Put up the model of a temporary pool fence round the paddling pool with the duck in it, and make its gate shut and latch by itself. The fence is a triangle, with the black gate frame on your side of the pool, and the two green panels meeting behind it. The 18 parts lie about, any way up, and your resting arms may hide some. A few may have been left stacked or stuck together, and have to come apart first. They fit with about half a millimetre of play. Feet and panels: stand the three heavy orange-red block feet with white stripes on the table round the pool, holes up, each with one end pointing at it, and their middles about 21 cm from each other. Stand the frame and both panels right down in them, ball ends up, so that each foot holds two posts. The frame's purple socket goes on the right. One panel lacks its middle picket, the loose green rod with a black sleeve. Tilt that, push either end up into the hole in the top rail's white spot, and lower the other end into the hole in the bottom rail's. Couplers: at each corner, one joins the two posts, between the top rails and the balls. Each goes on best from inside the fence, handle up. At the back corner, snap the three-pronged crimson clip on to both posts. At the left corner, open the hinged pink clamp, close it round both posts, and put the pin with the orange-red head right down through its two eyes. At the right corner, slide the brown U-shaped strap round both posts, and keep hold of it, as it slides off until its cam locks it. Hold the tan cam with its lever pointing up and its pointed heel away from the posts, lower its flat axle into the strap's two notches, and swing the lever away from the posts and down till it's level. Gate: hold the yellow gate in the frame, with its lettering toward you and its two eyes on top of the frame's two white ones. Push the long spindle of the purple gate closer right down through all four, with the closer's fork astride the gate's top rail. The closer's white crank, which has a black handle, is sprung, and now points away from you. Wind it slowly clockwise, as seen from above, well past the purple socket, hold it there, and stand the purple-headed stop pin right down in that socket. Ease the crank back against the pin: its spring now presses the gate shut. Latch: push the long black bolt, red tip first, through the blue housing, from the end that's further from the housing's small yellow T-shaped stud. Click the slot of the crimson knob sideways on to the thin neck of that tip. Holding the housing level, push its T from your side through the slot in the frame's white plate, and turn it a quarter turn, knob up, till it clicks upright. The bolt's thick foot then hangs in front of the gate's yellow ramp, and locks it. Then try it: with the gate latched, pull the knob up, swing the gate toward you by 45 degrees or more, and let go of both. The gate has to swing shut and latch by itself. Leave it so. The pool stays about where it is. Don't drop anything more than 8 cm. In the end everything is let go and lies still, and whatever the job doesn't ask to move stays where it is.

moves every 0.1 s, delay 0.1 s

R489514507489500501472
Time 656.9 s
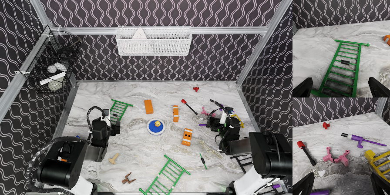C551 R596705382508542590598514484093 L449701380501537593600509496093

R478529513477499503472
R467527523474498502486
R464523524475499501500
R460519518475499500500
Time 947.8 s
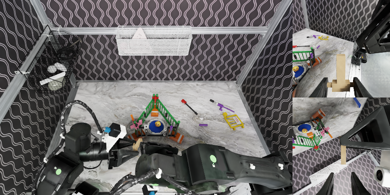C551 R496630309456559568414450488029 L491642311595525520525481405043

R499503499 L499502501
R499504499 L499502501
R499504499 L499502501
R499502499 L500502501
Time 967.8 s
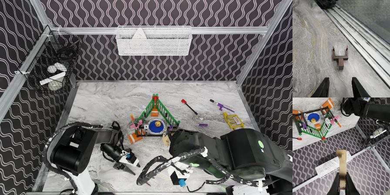C551 R516622315457559569413451488009 L486712311574551456449500414039

L501497499
hold
hold
hold
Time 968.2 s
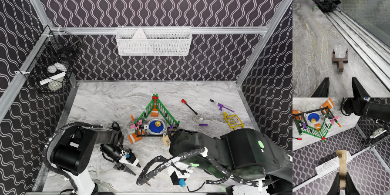C551 R516622315457559569414451488009 L487711311575549456450500414039

hold
L510506503503497499490
L521512506506493498490
L524513504505493498494
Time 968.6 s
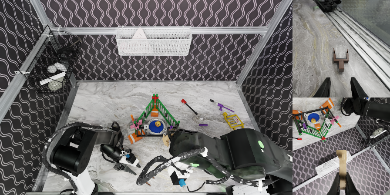C551 R516622315457559569414451488009 L487712311576550458451501413033

L524510504504495498500
L518507501501497499500
L513507493498499501500
L508504493
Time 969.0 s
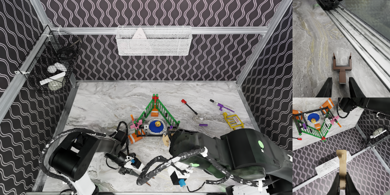C551 R516622315457559569414451488009 L493716307576550460452502412030

L506501498
L505499504
L504499505
L503499503
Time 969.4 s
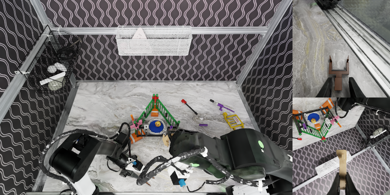C551 R516622315457559569414451488009 L494717306576550459453501412030

L503499503
L502499502
L502499502
L501499502
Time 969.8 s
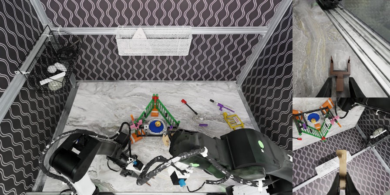C551 R516622315457559569414451488009 L494717306577550460453501412030

hold
L501500501500500499470
L501500501500500499470
L500500501500500499489
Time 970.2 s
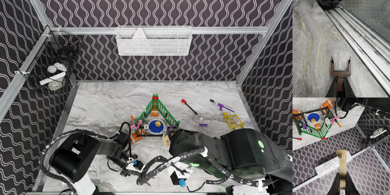C551 R516622315457559569414451488009 L494717307577550460453501412009

L500500500500500500491
L500500500500500500491
L500500500499500500491
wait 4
L496494495496500503491
L493488489492500505491
L492479486491501505491
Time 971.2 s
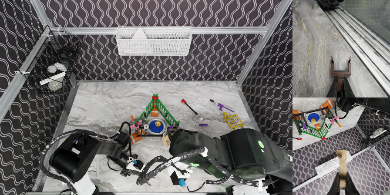C551 R516622315457559569414451488009 L494716306576550459453498412009

L492472486493501503491
L498462494498504499491
L504455500502506496491
L511445509505509493491
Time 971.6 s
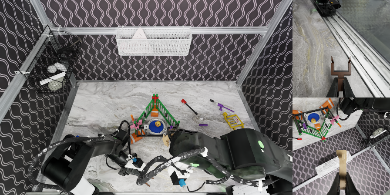C551 R516622315457559569414451488009 L494705306575549456451497413009

L514440512507510492491
R498494503502501503491 L516432513508511491491
R496489506504503505491 L516428511509511491491
R497503524506510501491 L517428516507509493491
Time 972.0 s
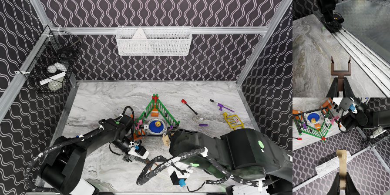C551 R515621315457558570414451488009 L501684315577546456444515419009

R499519540508517495491 L519432521505506496491
R507541557509523487491 L523452538498501502491
R511554562509525482491 L526470551492497507491
R519559562508525481491 L526493561485493512491
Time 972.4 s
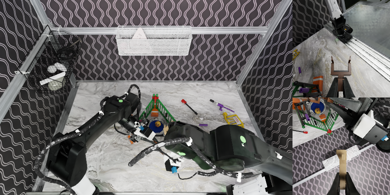C551 R518628327474555579410457501009 L509665327578545457442526423009

R524559560507525480491 L524509565481490515491
R534557555506524481491 L522523567483489515491
R540556552506523480491 L520531573487488513491
R546559544503522481491 L516536567494490509491
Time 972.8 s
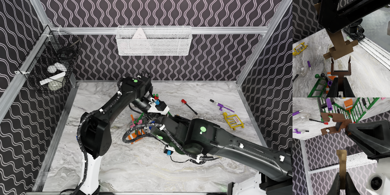C551 R531650348513553584407478529009 L523666353578546457447511416009

R547560539501520483491 L513538560500492506491
R535558525498514484491 L504537533499495506491
R524555513495508484491 L497536513497496506491
R510536504496503488491 L492532500495497507491
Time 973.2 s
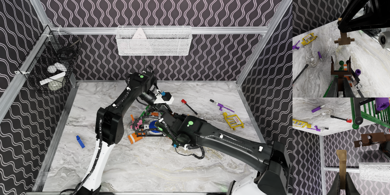C551 R544666357536551578411492546009 L528676366579546460451508413009

R504521501498501492491 L491528497496498507491
R503509500499500495491 L493509501501499504491
R504507500499500495491 L494501503504499503491
R504507499499500495491 L495498504504499503491
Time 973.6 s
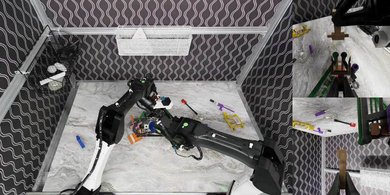C551 R545671358538551577412496547009 L526684364577547457452499412009

R505508498498500494491 L495498504504499503491
R504507499498500494491 L494498503504499503491
R503505499499500496491 L495498503504499503491
R502504499499500497491 L495497503503499502491
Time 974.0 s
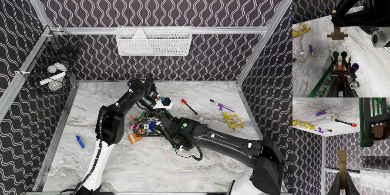C551 R545673358540550577412499547009 L526685364577548458452499412009

R502502499 L496496502
L497497501
hold
hold
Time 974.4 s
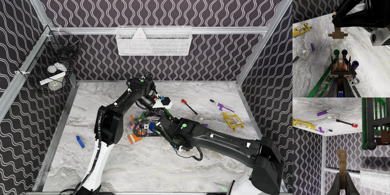C551 R546673358541549577412500547009 L525684365577550459453501412009

hold
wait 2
R498501499 L504502500
R495502498500501501491 L506504499500502499491
R494502499 L509504498
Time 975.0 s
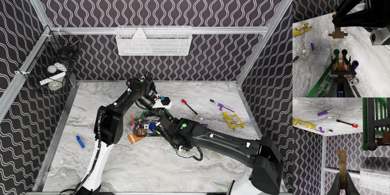C551 R546674358542550576412502547009 L525684365577550460453501412009

R492501499501502503491 L512505497
R490497500502502504491 L513505496
R488495500503501505491 L515505495
R491495500503501505491 L515505493
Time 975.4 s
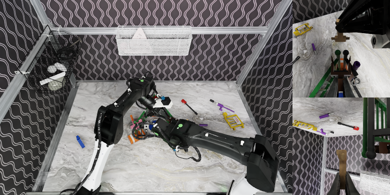C551 R545676358543550575412503548009 L526684365577550460453502412009

R493495500503501504491 L515506492
R495494501502501504491 L512504493
R494494501502500503491 L511501494
R495494500502500504491 L510499494
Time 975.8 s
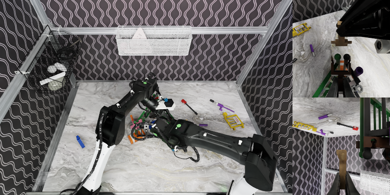C551 R544676358543550575413502549009 L529686364576550459453500412009

R495494500502500504491 L510498492
R495494500502500503491 L511498491
R496495500 L509498493
R498497500 L508498495
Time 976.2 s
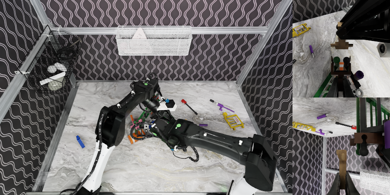C551 R543675358542550576413498549009 L531686362576550459453500412009

L506498497
L505498497
L505498496
L505498496
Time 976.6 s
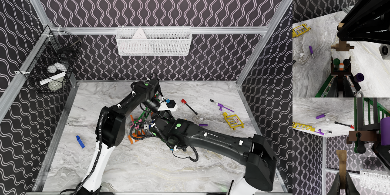C551 R543675358542550576413498549009 L531686362577550459453500412009

L504498497
L503498497
L501498499
hold
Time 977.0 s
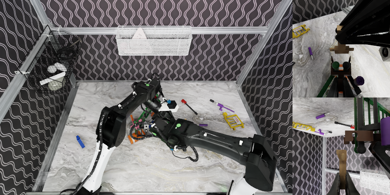C551 R543675358542550576413498549009 L532686361576550459452501412009

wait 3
R499503502
R497505504502499501491
R497508503
R498511503
R498511502
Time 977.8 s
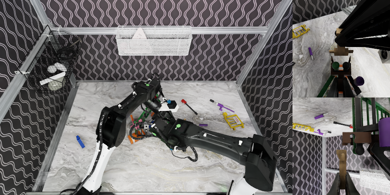C551 R542675358541549577413497549009 L532686361576550459452501412009

R497511501
R500511502499500499491
R502512502
R500511501
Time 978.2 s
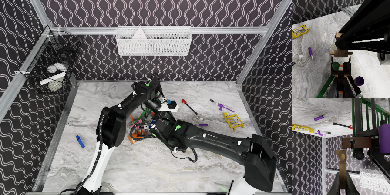C551 R542677358541549577413496549009 L532686361576550459452501412009

R497510501
R497508503
R497507505
R494504505
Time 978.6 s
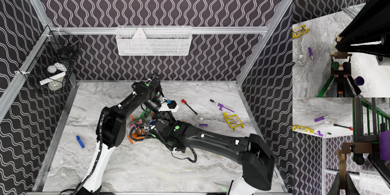C551 R542678358542549577413498549009 L532686361576550459452501412009

R491504505
R490504505
R492504504
R493505503
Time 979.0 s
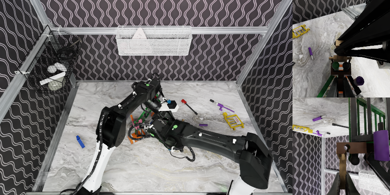C551 R540678360542548577413497549009 L532686361576550459452501412009

R494506503
R495507502
R496507501
R498507501
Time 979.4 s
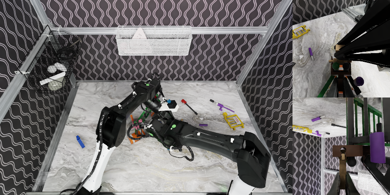C551 R540679360542548577413498549009 L532685361576550459452501412009

R499508500
R499509500
R499510500
R499510500
R499509500
R499509500
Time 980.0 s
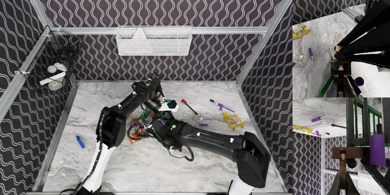C551 R540679360542548577413498549009 L532685361576550459452501412009

R499508500
R499508500
R499508500
R499506500
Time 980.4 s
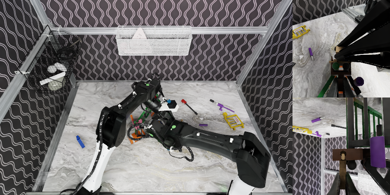C551 R540680360542548577413498549009 L532685361576550459452501412009

R499504500
R499502500
R500502500
R500502499
R500502499
R500502499
R500502500
R500502500
R500502499
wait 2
R498500501504500509491
R495498503509500518491
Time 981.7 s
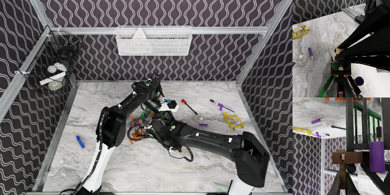C551 R539681360541549577413497549009 L532685361576550459452501412009

R497495502511500523491
R497493502512500524491 L501499499
R496493501512500525491 L501499499
R497492501513500525491 L501499499
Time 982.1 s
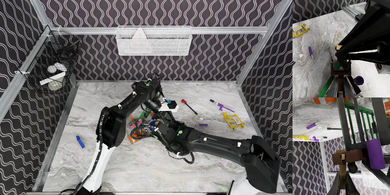C551 R541682360534547581414479547009 L532686362576551459452501412009

R497492501513500525491
R497492501514499525491
R497492501514499525491
R497491502514499526491
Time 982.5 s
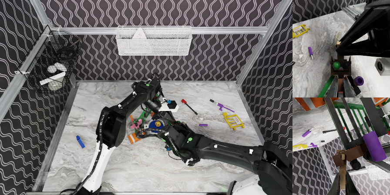C551 R542682358523543587422455543009 L532686361576550459452501412009

R497491502513500526491
R497490502514500526491
R497490502514500526491
R497489502515499526491
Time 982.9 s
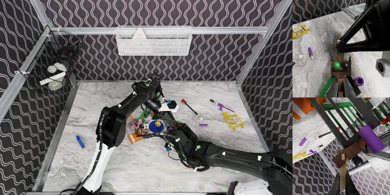C551 R544683358516538591431438538009 L532686361576550459452501412009

R497488502515499526491
R497488501515499527491
R497487501515499527491
R497486501516499528491
